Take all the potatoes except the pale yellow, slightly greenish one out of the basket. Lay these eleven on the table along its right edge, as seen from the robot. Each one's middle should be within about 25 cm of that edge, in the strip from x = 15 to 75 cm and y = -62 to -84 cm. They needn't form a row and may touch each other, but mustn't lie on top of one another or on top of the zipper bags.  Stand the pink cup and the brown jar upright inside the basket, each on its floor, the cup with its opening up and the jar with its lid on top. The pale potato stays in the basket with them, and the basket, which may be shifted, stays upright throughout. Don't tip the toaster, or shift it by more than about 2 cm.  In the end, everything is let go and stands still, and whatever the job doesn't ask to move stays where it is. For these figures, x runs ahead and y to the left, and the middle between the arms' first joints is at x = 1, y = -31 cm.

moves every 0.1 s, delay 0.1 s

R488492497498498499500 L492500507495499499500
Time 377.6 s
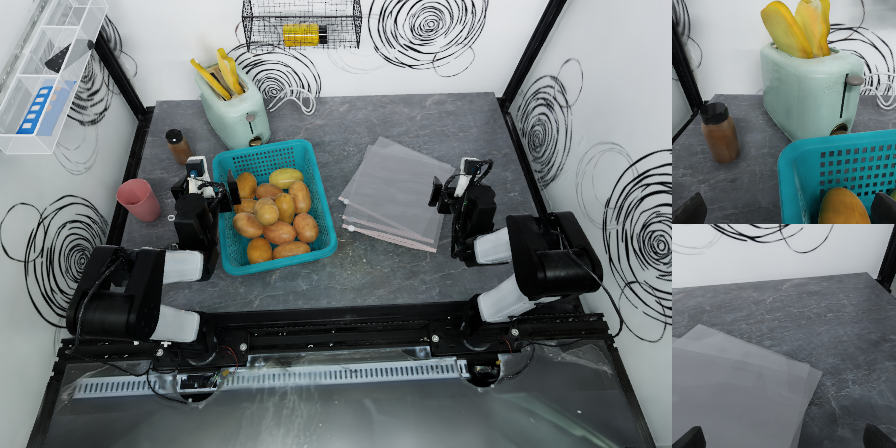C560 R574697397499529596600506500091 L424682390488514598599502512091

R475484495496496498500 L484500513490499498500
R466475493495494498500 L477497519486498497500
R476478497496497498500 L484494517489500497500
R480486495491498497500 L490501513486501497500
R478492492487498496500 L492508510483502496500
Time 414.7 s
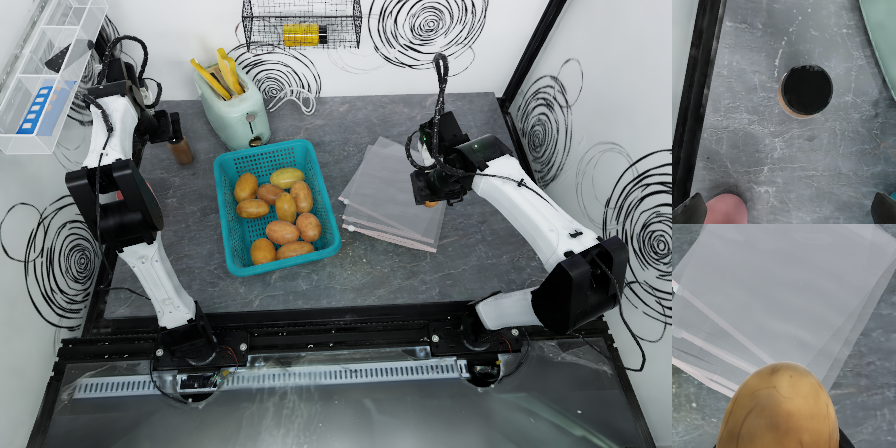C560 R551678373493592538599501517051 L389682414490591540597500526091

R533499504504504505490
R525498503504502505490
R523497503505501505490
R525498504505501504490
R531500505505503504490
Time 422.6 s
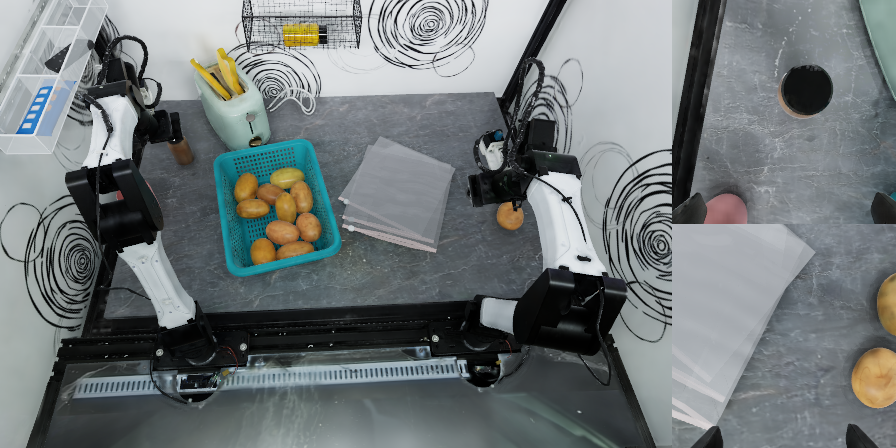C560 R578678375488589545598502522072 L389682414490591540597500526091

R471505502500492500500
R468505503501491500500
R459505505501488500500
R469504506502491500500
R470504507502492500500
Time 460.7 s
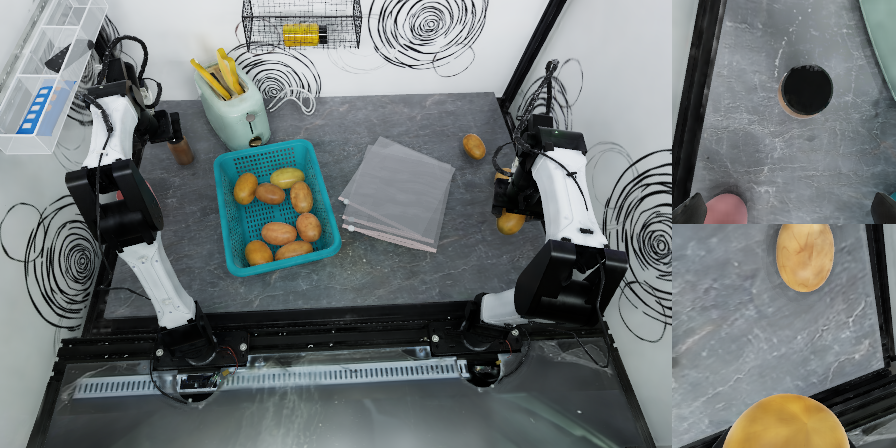C560 R598682358517599504595485471052 L389682414490591540597500526091

R528517500500500500490
R534522497500501500490
R527517499
R526518501501499500490
R527520502501499500490
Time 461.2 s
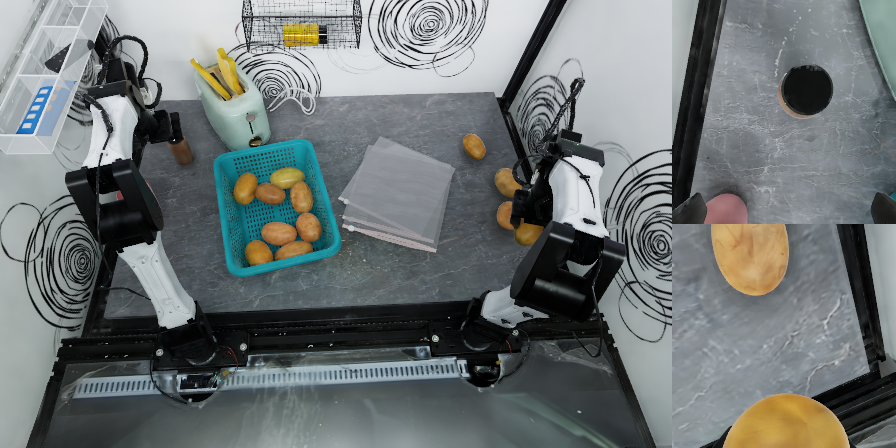C560 R610689356517599501593484468052 L389682414490591540597500526091

R531526500501501500490
R525522501
R522524503502499499490
R521526504502499499490
R520530503
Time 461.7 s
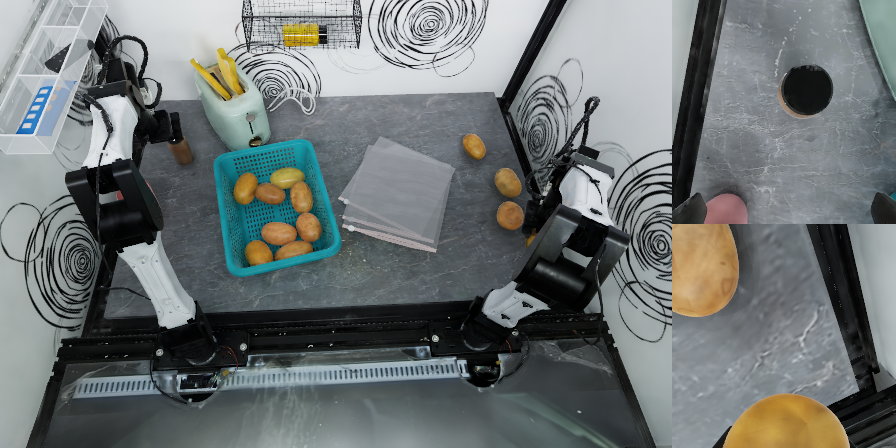C560 R619699354517598499592484465052 L389682414490591540597500526091

R516530504
R510525507503499499490
R506520508503499499490
R505516507503499499490
R504513506
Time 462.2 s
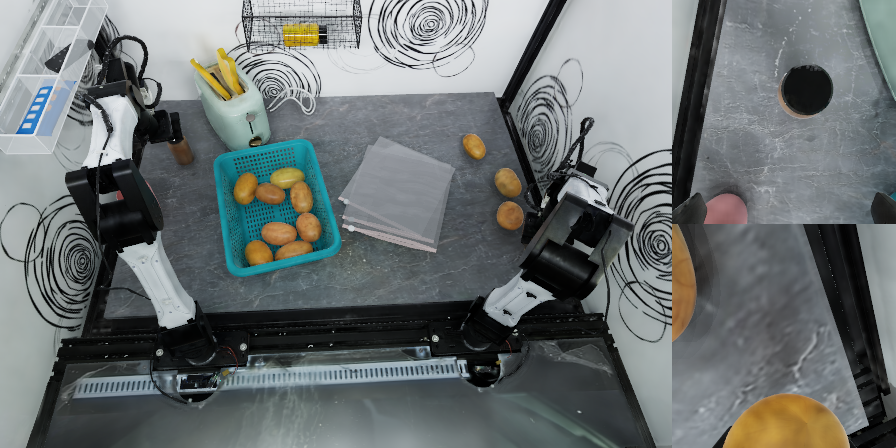C560 R623710354517598499592483464052 L389682414490591540597500526091

R503511505
R503510504
R502510504
R502510503
R501509503
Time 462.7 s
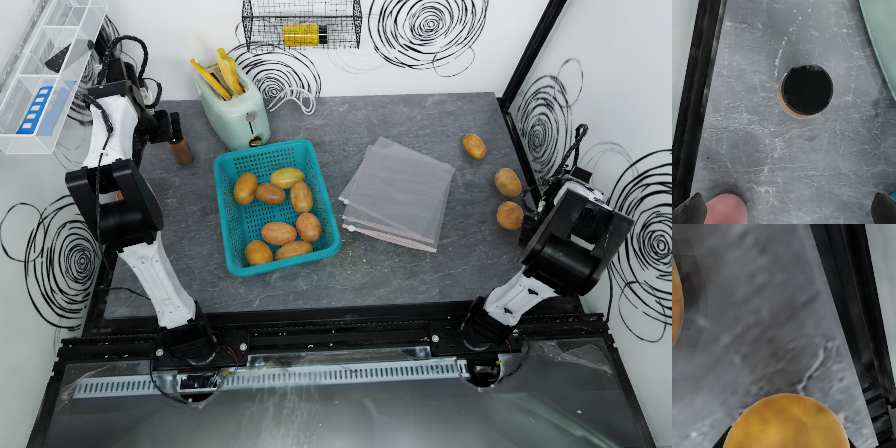C560 R623714355518598500592483464052 L389682414490591540597500526091

R501506502
R501504502
R501502502
R500502502
hold
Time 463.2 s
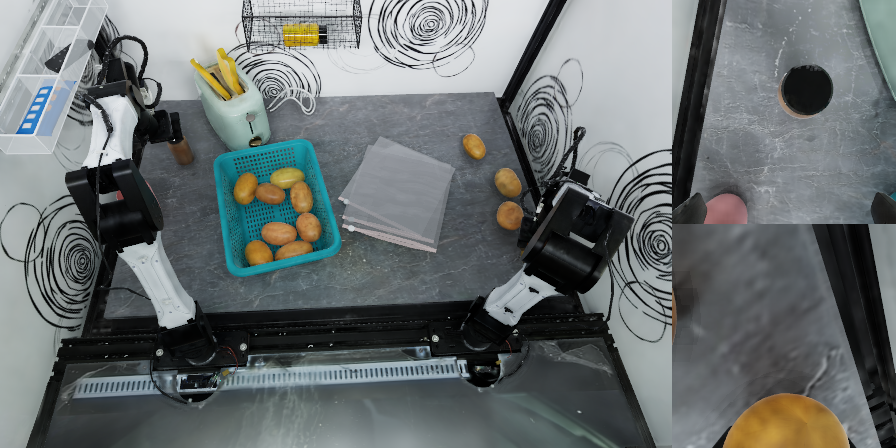C560 R624715355519598500592483464052 L389682414490591540597500526091

hold
hold
hold
hold
hold
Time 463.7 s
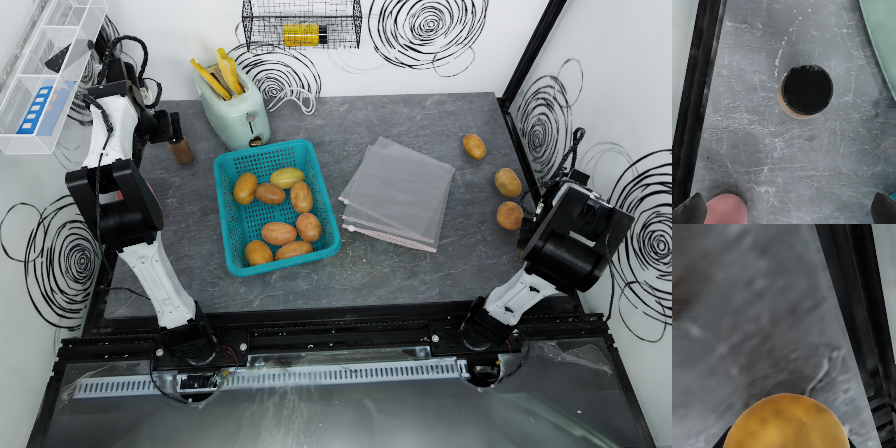C560 R624716355518598500592483465052 L389682414490591540597500526091

R500499501500500500522
R501499501500500500523
R501499501500500500520
hold
hold
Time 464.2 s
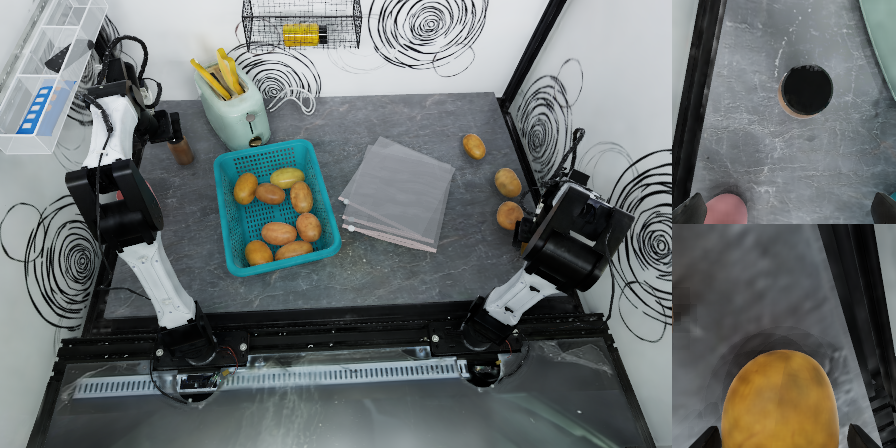C560 R623716355518598500592483465073 L389682414490591540597500526091

R501498501
R501498501
R499474502
R496450501
R489430501502497500500
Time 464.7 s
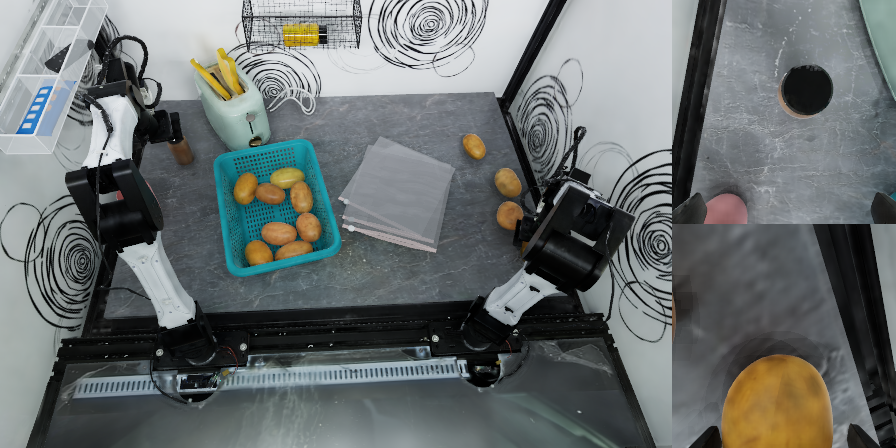C560 R625708357519598501592483465073 L389682414490591540597500526091

R479422497502493500500
R463433493499489503500
R453447491497487505500
R447466490495486506500
R447477490496487506500
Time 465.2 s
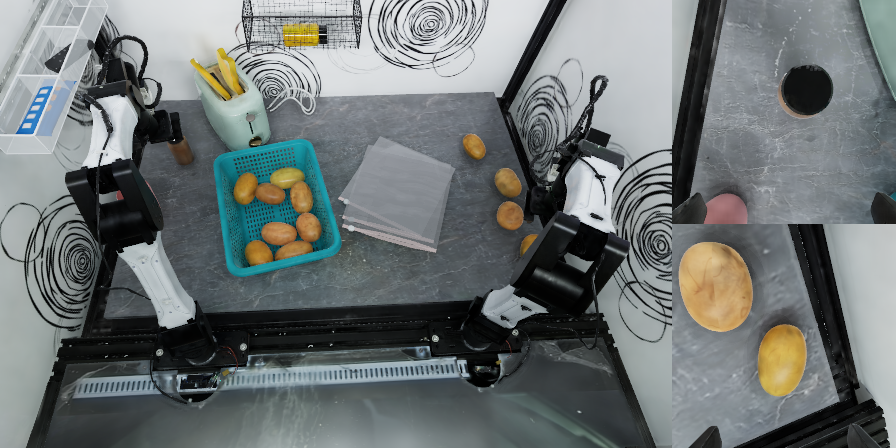C560 R615685360519598509596483476073 L389682414490591540597500526091

R448483492497488505500
R464488493499493504500
R465489495500494503500
R462491497501493502500
R454491500502490502500
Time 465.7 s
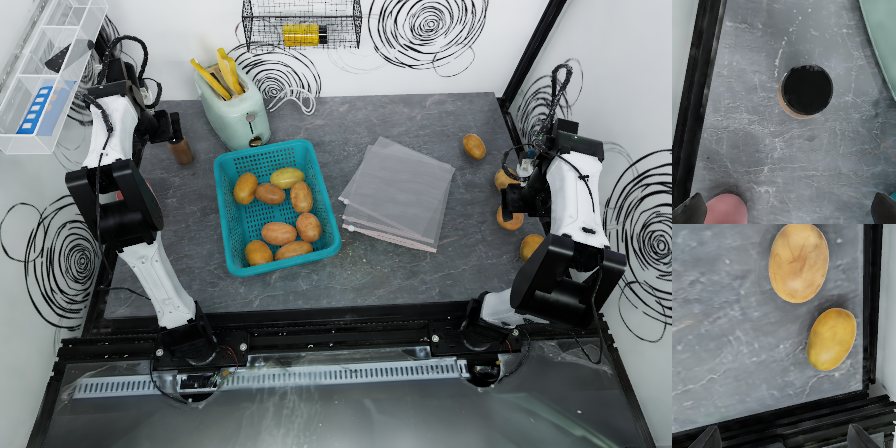C560 R599681359513599508599487493073 L389682414490591540597500526091

R463492499502493502500
R465495498502493503500
R463497498502492503500
R455497500502489503500
R464497498502492503500
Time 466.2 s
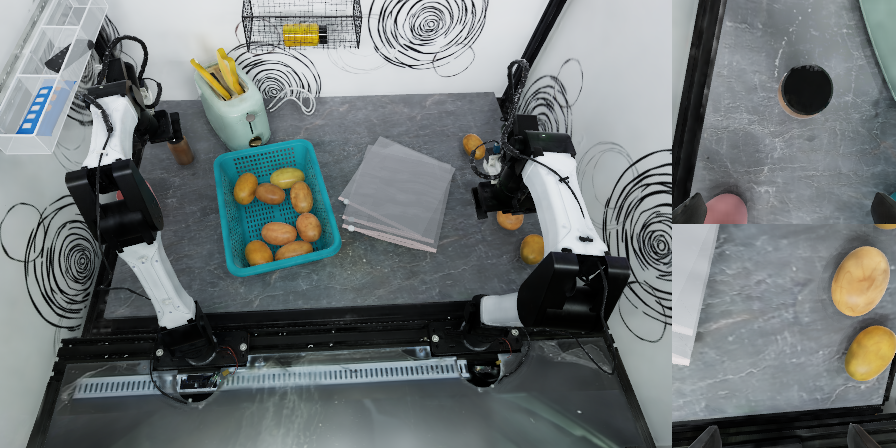C560 R583679361509599513599490510073 L389682414490591540597500526091

R465499498501492503500
R464499499501491503500
R456499500501488503500
R467499500501492503500
R468499503501492503500
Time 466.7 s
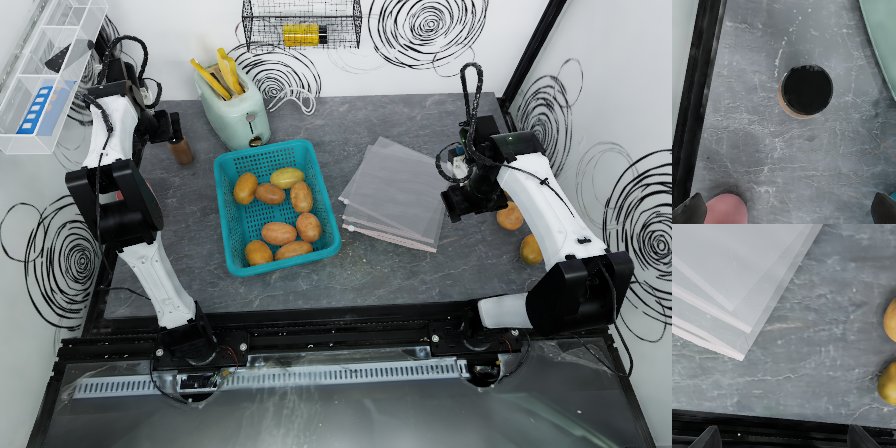C560 R567680361503599514596493528073 L389682414490591540597500526091

R465499504502490503500
R456500506502487504500
R467499505502491503500
R468499506502492504500
R464498506502490504500
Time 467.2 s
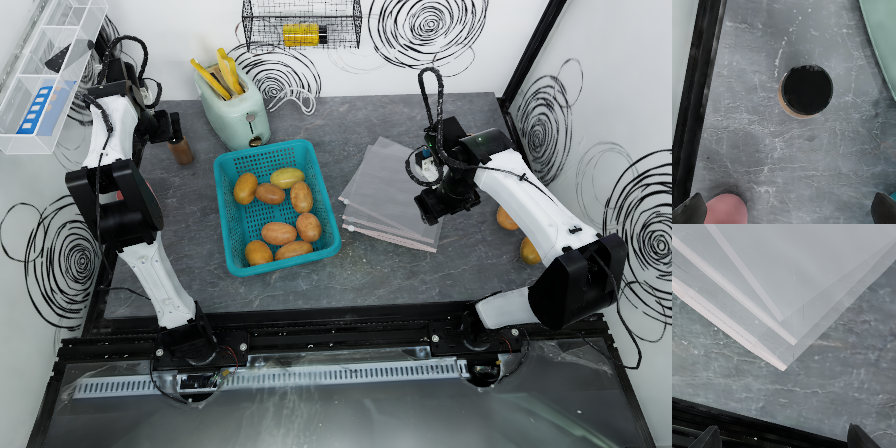C560 R555680361498599514591496542073 L389682414490591540597500526091

R455499507502486504500
R466499506502490504500
R467499506502491504500
R464499506501489504500
R454498507501486504500
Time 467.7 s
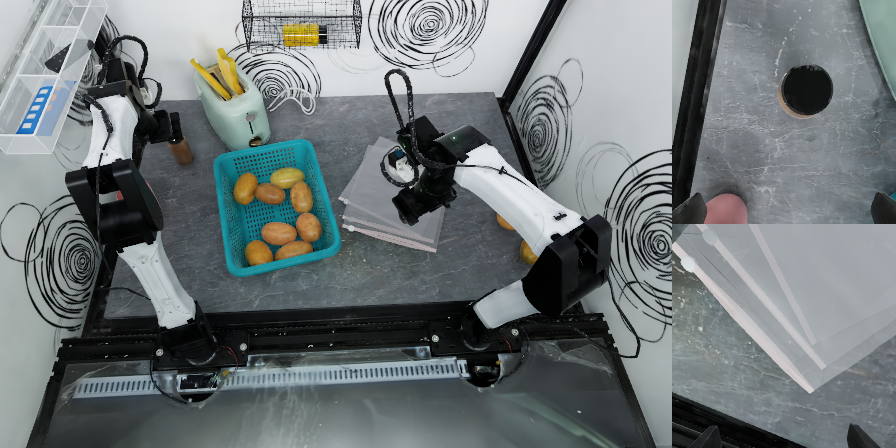C560 R541680363493599513583498556073 L389682414490591540597500526091

R464499505501489504500
R465500504501488504500
R463500504501487504500
R454500506501484504500
R461501504501487504500
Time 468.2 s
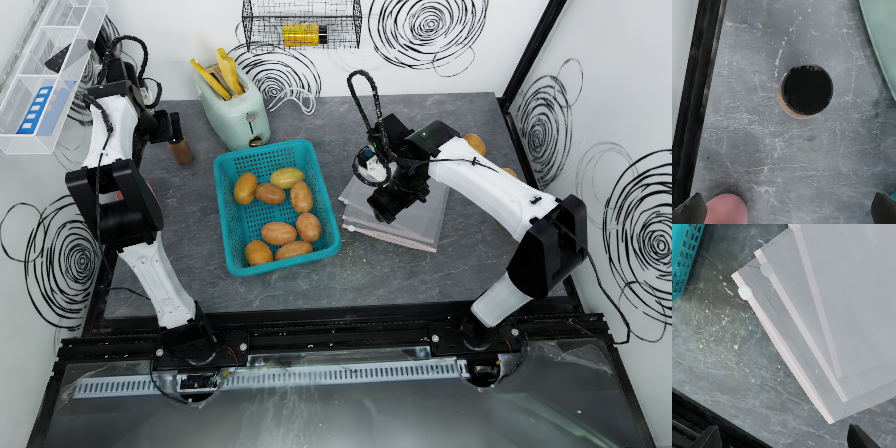C560 R525681365487599511572501569073 L389682414490591540597500526091

R463501504500488504500
R461501504500487504500
R453501505500485504500
R461503501500487504500
R463503501500488503500
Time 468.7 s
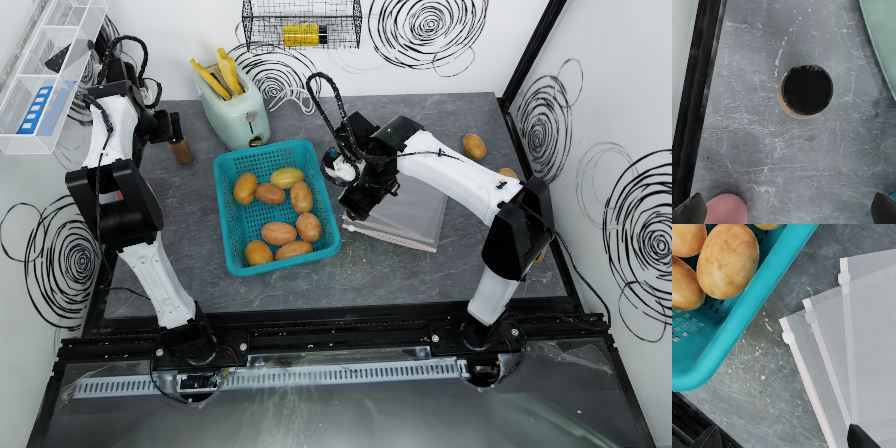C560 R510682367482598508560504580073 L389682414490591540597500526091

R461503502499488503500
R454503504499486504500
R463505499498488503500
R466507497498489502500
R463506498498489501500
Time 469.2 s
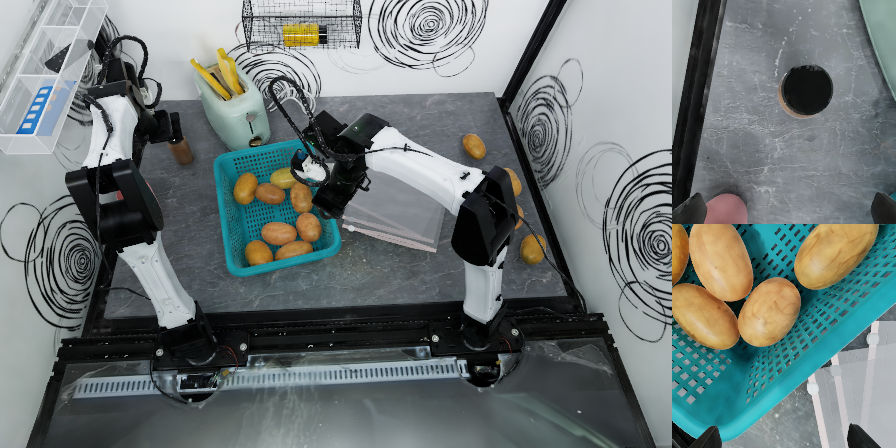C560 R495684369478597505548506588073 L389682414490591540597500526091

R457506500498488502500
R465507497498490501500
R473508494497492500500
R478506494497493499500
R478505495497494500500
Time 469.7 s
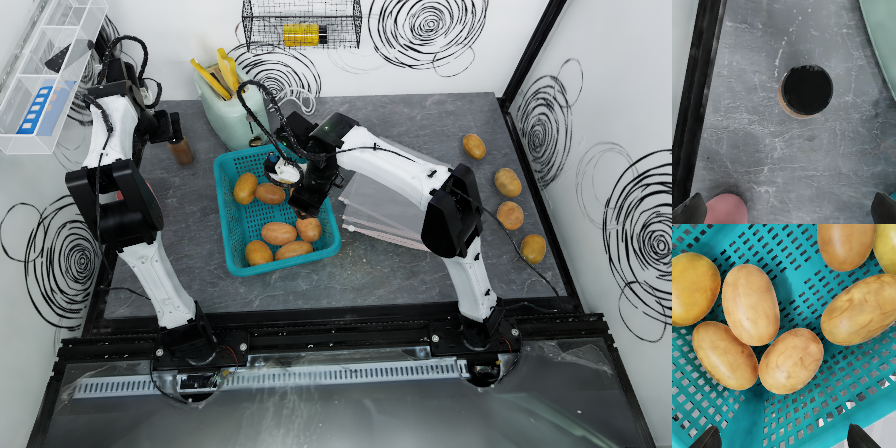C560 R481686370475597503538507592073 L389682414490591540597500526091

R481506494497494500500
R485507493497495499500
R488506493497496499500
R489505493497496499500
R490505493497497499500
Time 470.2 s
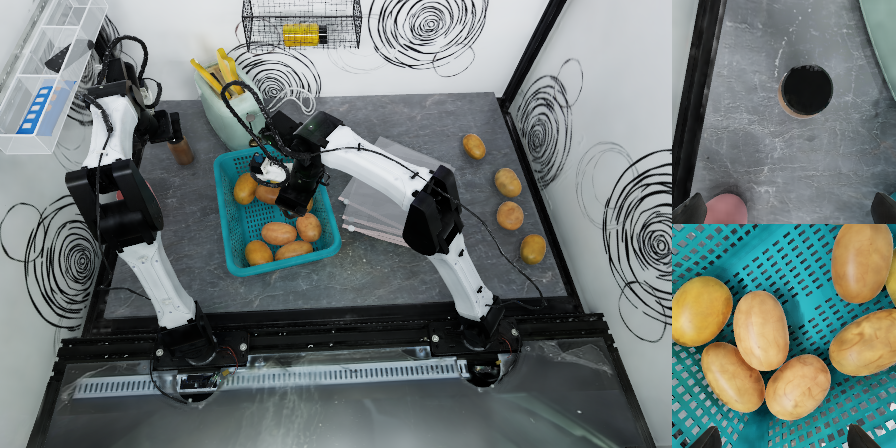C560 R474687371474596501533508594073 L389682414490591540597500526091

R490505493498497499500
R490506493498497499500
R493506492498497498500
R495505493498497499500
R498505493498498498500
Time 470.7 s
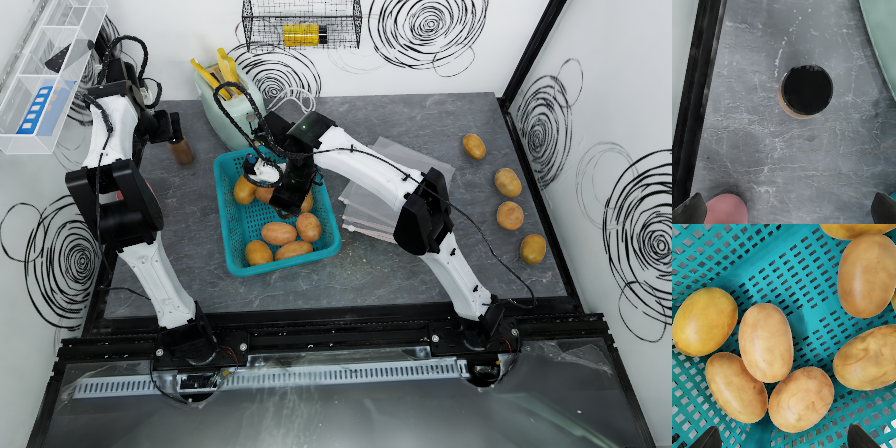C560 R471687371474596500532508594073 L389682414490591540597500526091

R499505493498498499500
R498504493498499499500
R498505493
R498505494
R499505495
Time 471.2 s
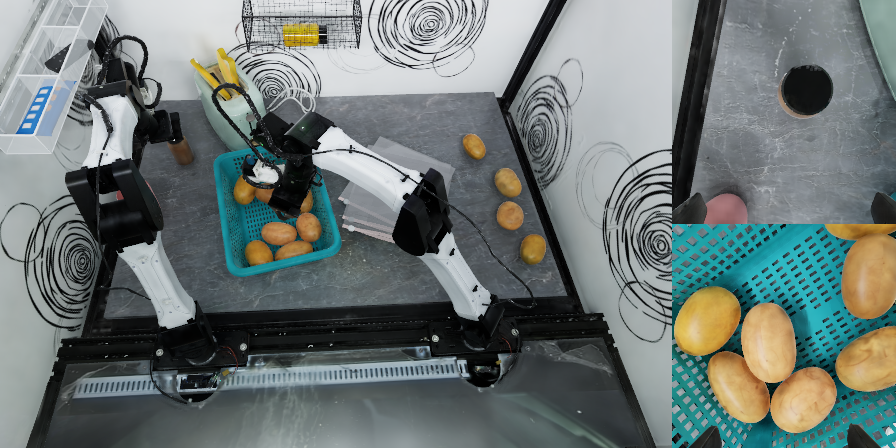C560 R471687370474596500531509595073 L389682414490591540597500526091

R501504497
R502504499
R502503499
R502503500
hold
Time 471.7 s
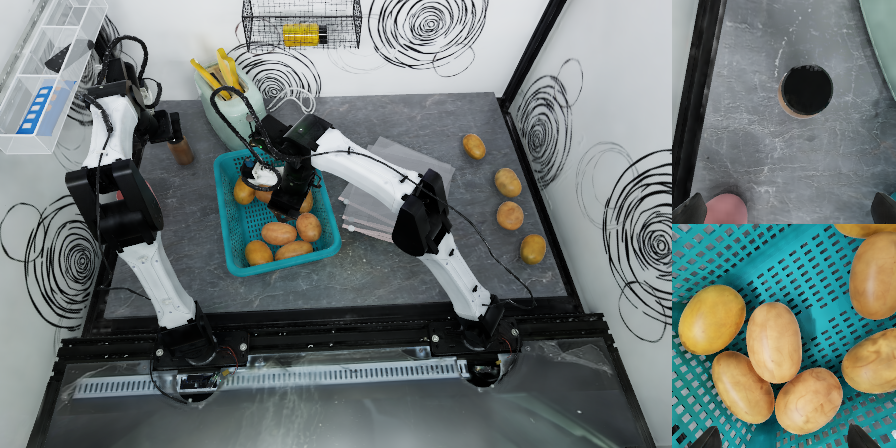C560 R471688369474597498530510595073 L389682414490591540597500526091

hold
hold
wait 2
R494513500498498500500
R488527499497497499500
R485533500496496500500
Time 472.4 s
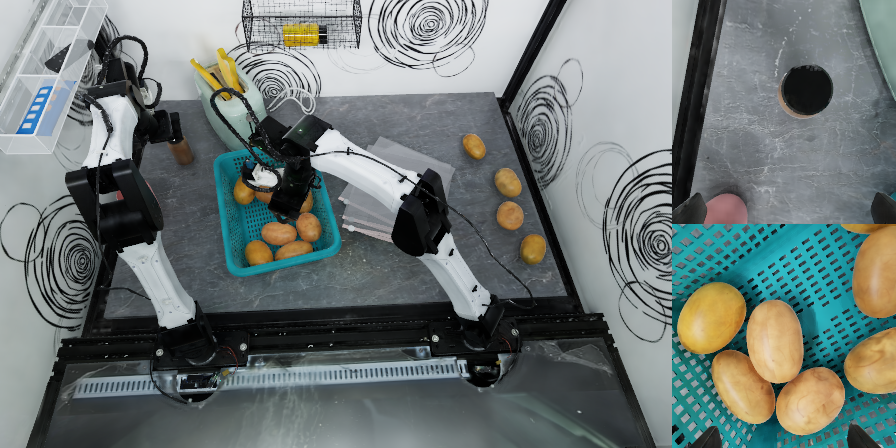C560 R471692369476597496530511595073 L389682414490591540597500526091

R482537500497495501500
R480531499499495503500
R480527499500495503500
R483518499501496503500
R486516500502497503500
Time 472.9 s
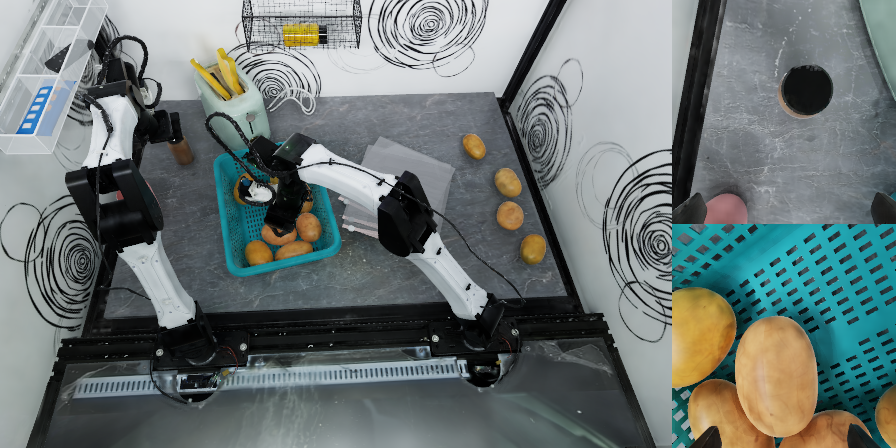C560 R466707368479597490528516595073 L389682414490591540597500526091

R488512500502498504500
R489512501502498503500
R489510501502498503500
R489508501502499503500
R491508500502499503500
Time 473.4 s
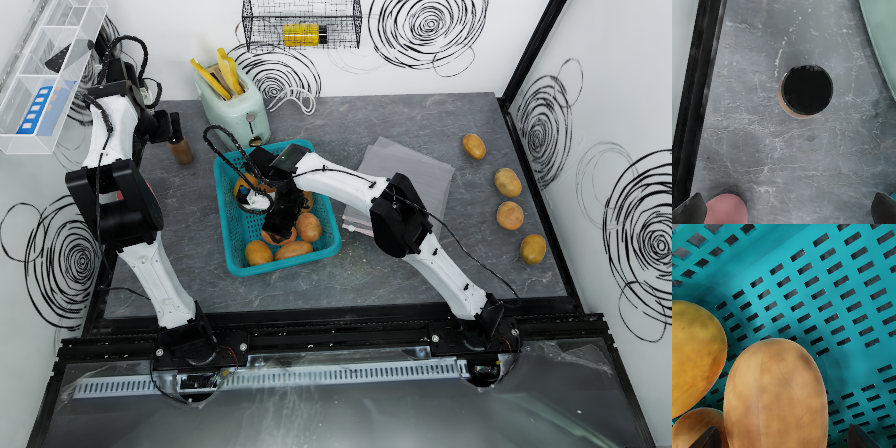C560 R464712368478597490526515595073 L389682414490591540597500526091

R492509499
R492508500
R491506501502499503500
R492504501
R494504500
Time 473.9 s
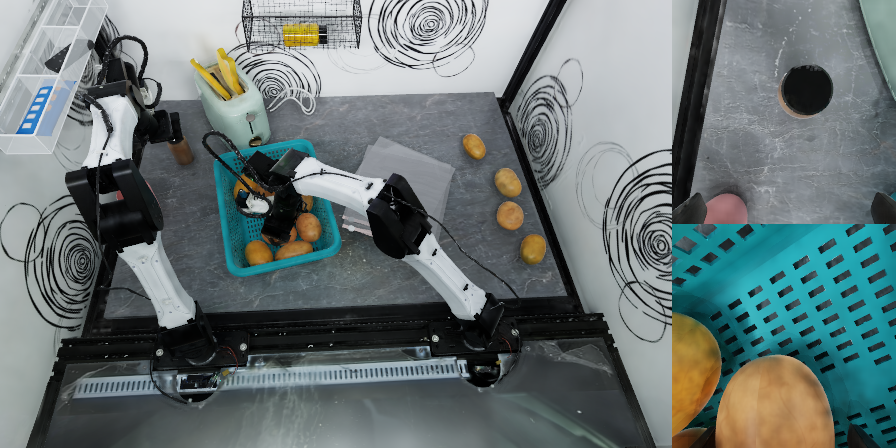C560 R463716368477597491526515595073 L389682414490591540597500526091

R494501500
R495500500
R495501499
R496501499
R496501499
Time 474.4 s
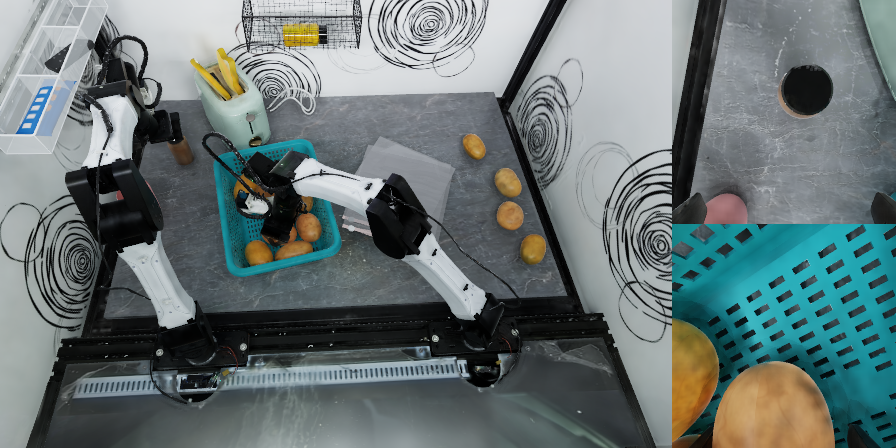C560 R463716368476597491525515596073 L389682414490591540597500526091

R498501499
hold
hold
hold
hold
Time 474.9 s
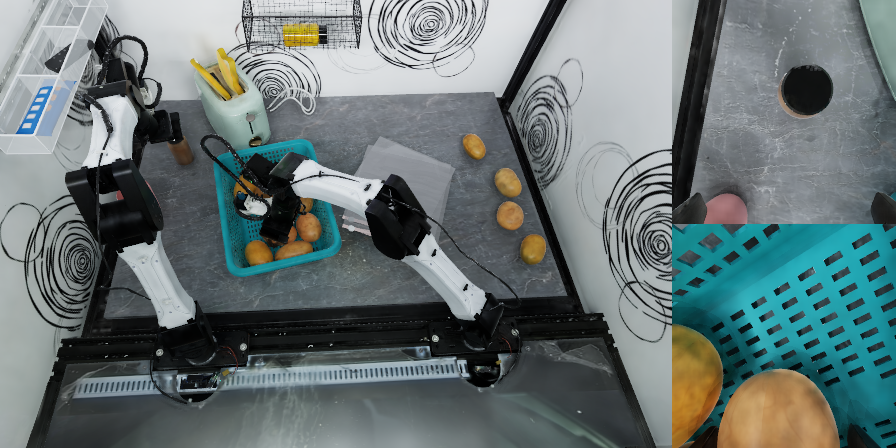C560 R462716367476597492525514596073 L389682414490591540597500526091

hold
R500499500500500499460
R500498500500500500460
R500498501500500500462
R500498501500500500463
R500498501500500500464
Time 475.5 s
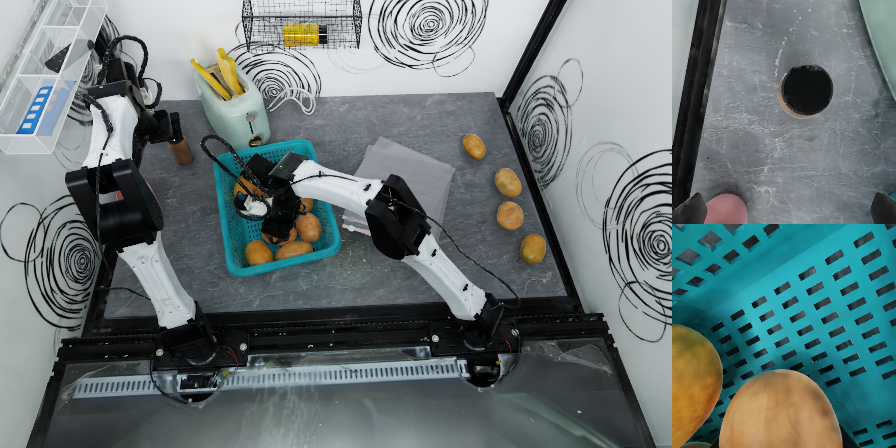C560 R462716367476597491525515596055 L389682414490591540597500526091

R499498501500500500464
R499497501
R499497501
R500498501
R500498501
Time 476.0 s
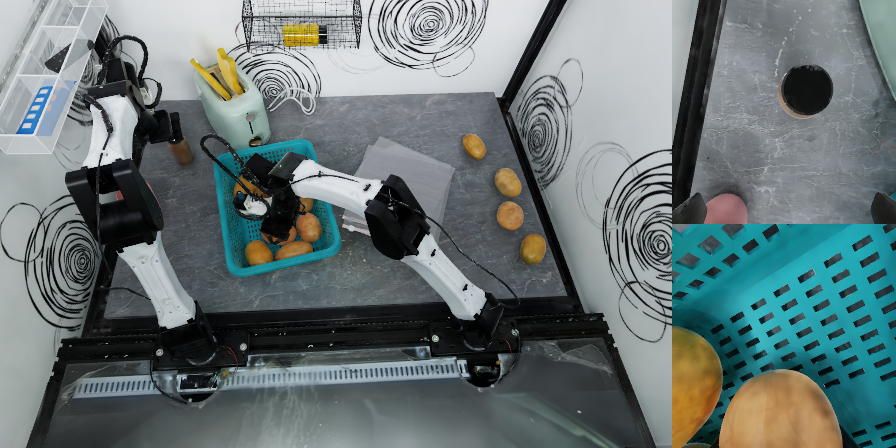C560 R462716367476597492525515596055 L389682414490591540597500526091

hold
hold
R504476501501500501490
R507452503502500503490
R510430503504502506490
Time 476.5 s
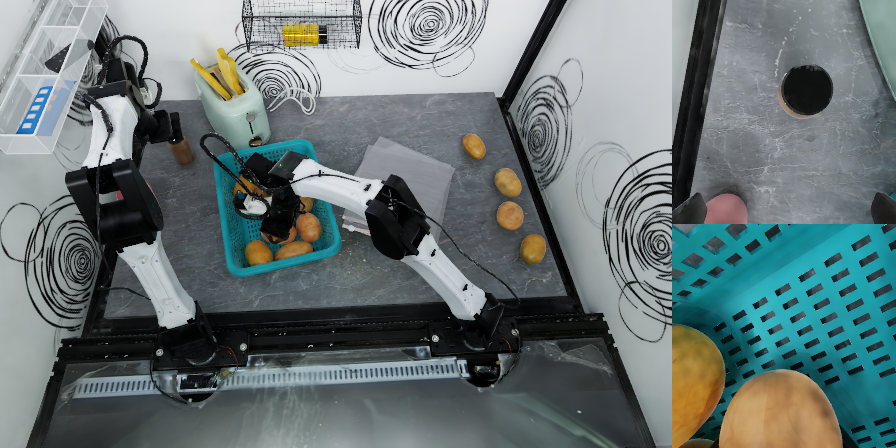C560 R462714367476597491525515596055 L389682414490591540597500526091

R512414504506503508490
R511426503505503508490
R514422506507506510490
R519424505506508509490
R531424508506510508490
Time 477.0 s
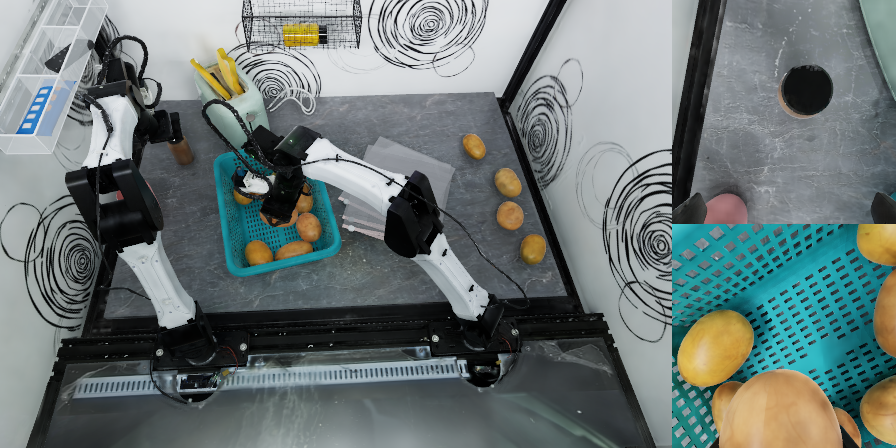C560 R465691369469595497528512595055 L389682414490591540597500526091

R540423511506512507490
R545435513506512506490
R548450513505511503490
R547465511503510501490
R547480510502510498490
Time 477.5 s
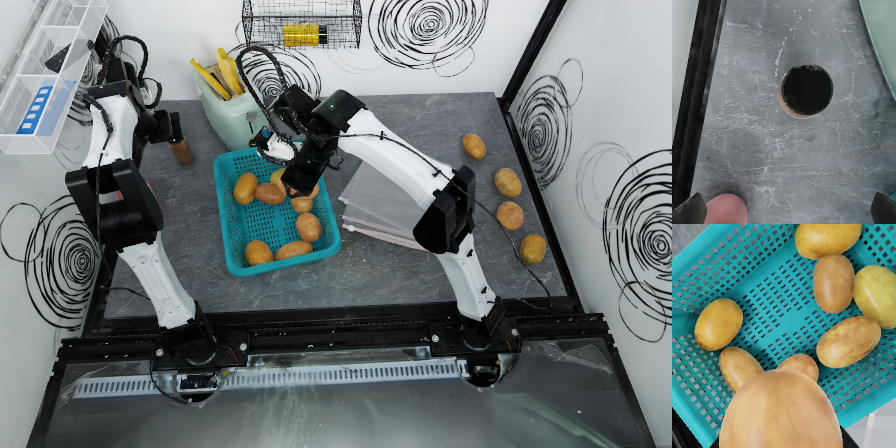C560 R480670375463593505540511591055 L389682414490591540597500526091

R548488511501510497490
R550489511502510498490
R538487510503507499490
R538486510504507499490
R538487511505507499490
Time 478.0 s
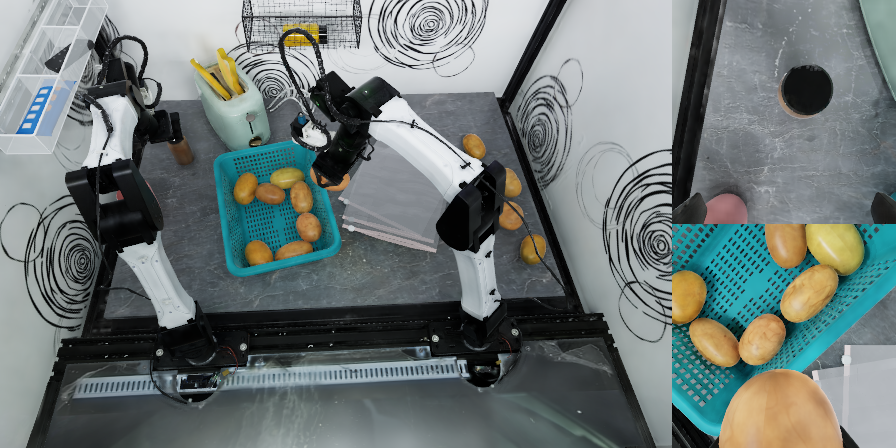C560 R496670380468594506552512585055 L389682414490591540597500526091

R546491511504508498490
R538490510504507498490
R538490512505507498490
R539492511504507497490
R545495510503507497490
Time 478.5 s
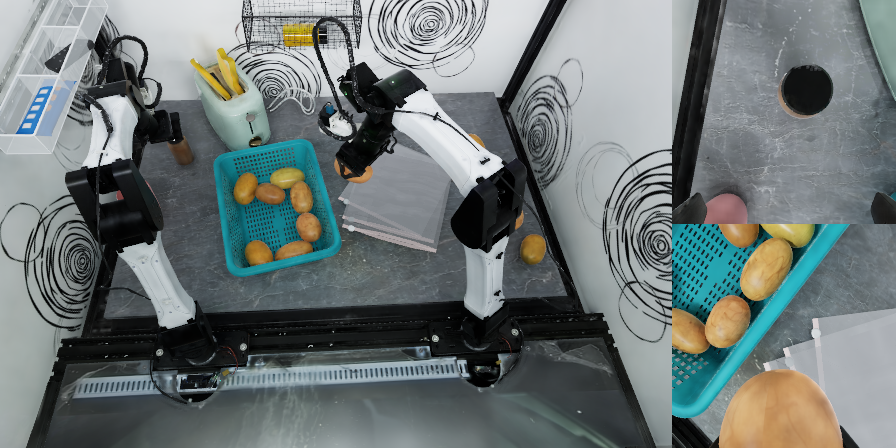C560 R509671385472596508561512579055 L389682414490591540597500526091

R539493509503506497490
R540494508504506497490
R540495508504506497490
R545496508503507497490
R537494509504506498490
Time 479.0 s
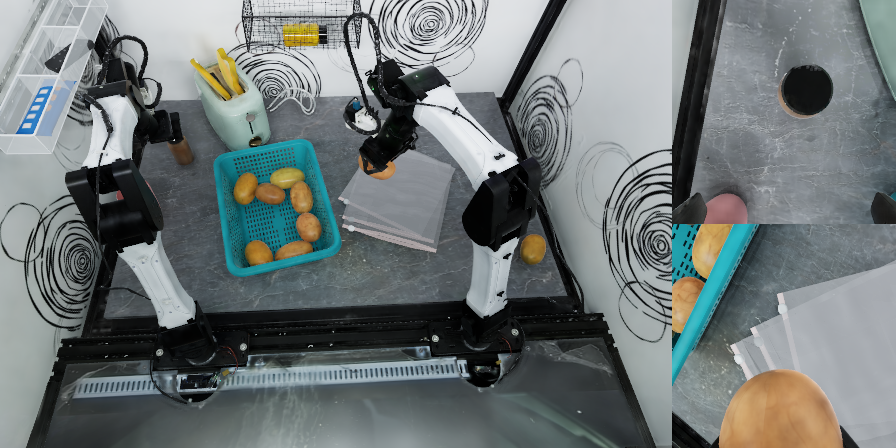C560 R524673390476597508570511571055 L389682414490591540597500526091

R538495509505507498490
R539497508506506498490
R543498509506507498490
R536495510507506498490
R536496511507506498490
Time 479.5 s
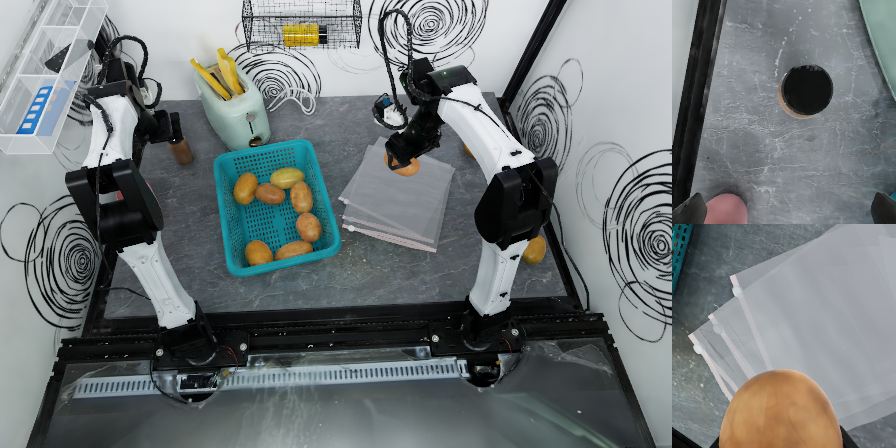C560 R540676395478597510578511562055 L389682414490591540597500526091

R537498511507506498490
R542500512507507498490
R536497510507505498490
R535498511507505498490
R535500511507505497490
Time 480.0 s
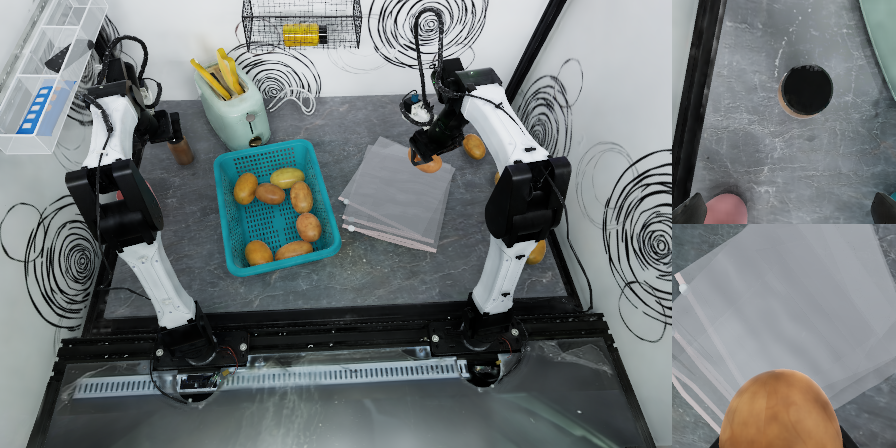C560 R553679400480597514584509554055 L389682414490591540597500526091

R540504511507506497490
R534502509506505497490
R535504510506505497490
R535506512506505497490
R540512513505506496490
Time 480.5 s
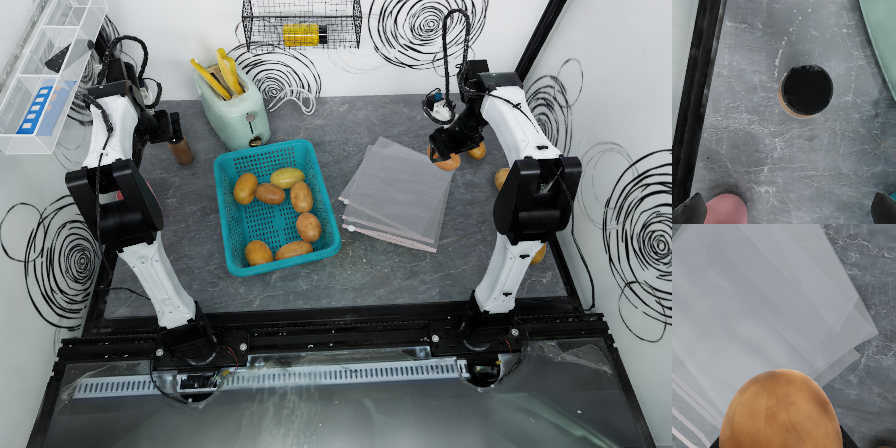C560 R565682404482597519588507546055 L389682414490591540597500526091

R533511510504505496490
R533516511503504496490
R534522511502504497490
R539526513501505497490
R533522510501504497490
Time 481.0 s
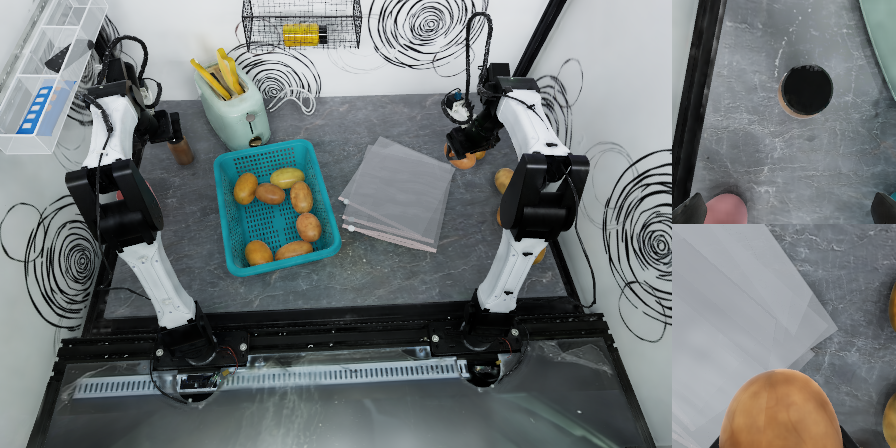C560 R579688409486596522592505538055 L389682414490591540597500526091

R532522510502504497490
R531522511503503497490
R536526512502504497490
R531523509501503497490
R530526509501503497490
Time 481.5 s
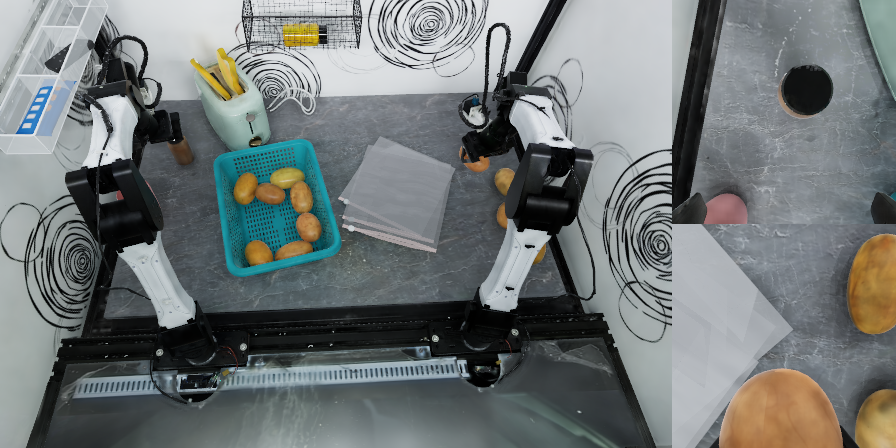C560 R591697413488597523595505531055 L389682414490591540597500526091

R526525509503502497490
R526526510503502497490
R520520506502501497490
R513520503501500497490
R507519502502499497490
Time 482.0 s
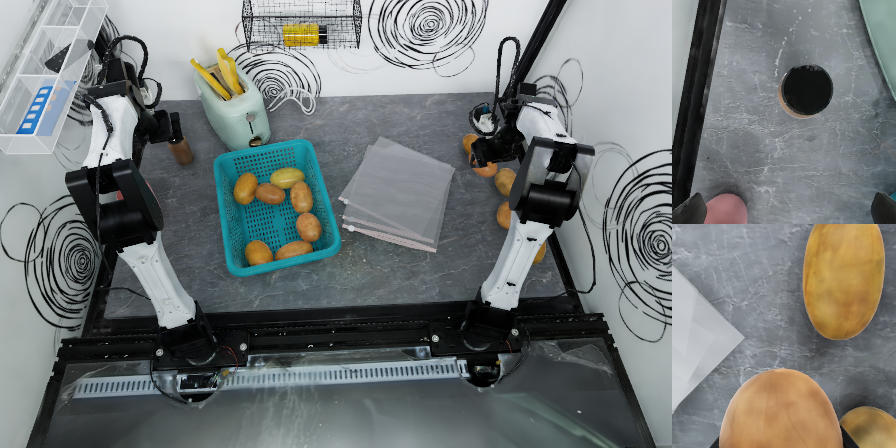C560 R598705416489596524596504528055 L389682414490591540597500526091

R505521500501499497490
R505521500
R504518501
R504515500
R504514500
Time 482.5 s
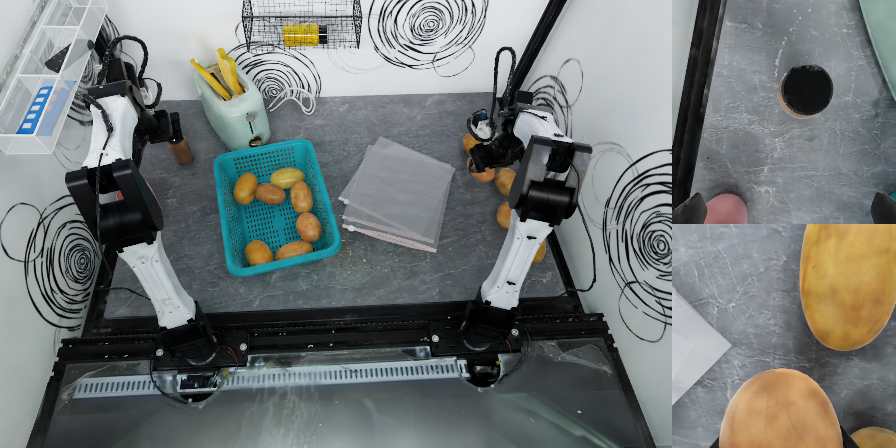C560 R598711417489596525596503528055 L389682414490591540597500526091

R505514499
R505515499
R504513498
R504510498
R504507498
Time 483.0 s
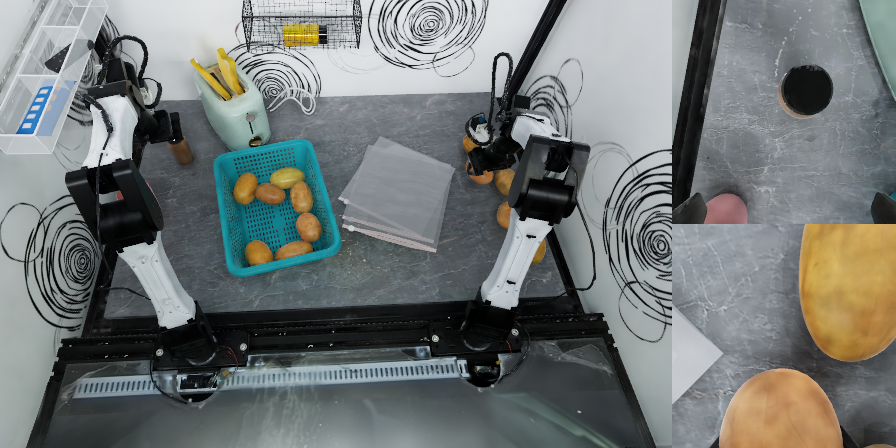C560 R599714417489596525596503528054 L389682414490591540597500526091

R504506498
R503506497
R503506497
R503505497
R503502499
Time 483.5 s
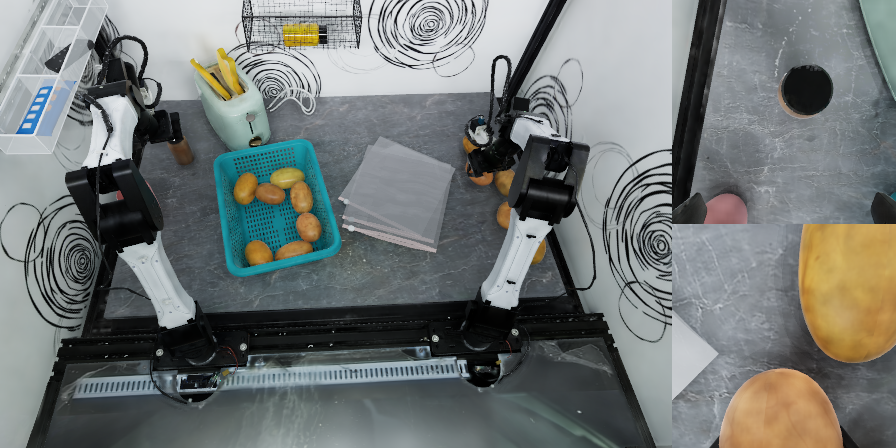C560 R599715416491596525596502529054 L389682414490591540597500526091

R502500500
hold
hold
hold
hold
R500499499500500501522
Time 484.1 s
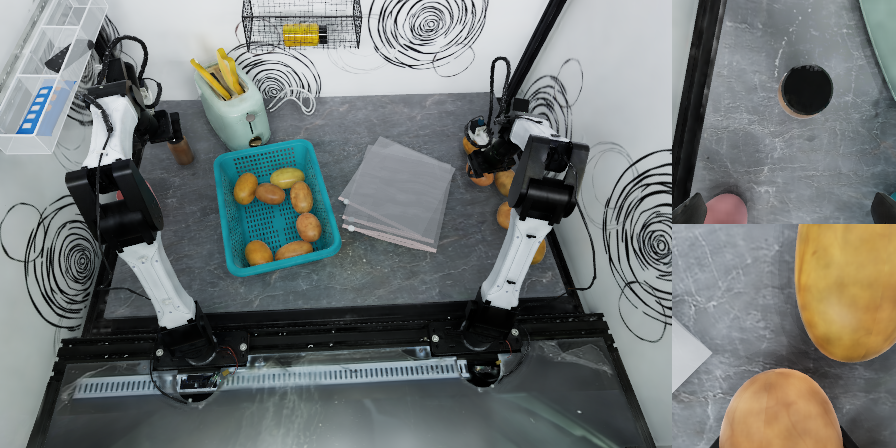C560 R599715417492596525596501529054 L389682414490591540597500526091

R500499499500500501522
R500499499500500501519
hold
hold
hold
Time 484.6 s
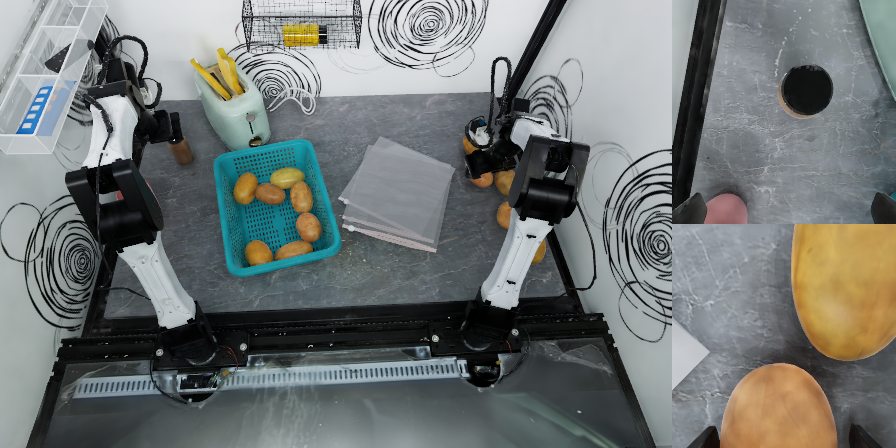C560 R600715416491597524596501529075 L389682414490591540597500526091

R499476496
R500453493
R497431490501497500500
R493413491503493499500
R492429493504493499500
R483440487502491500500
R474452479498489501500
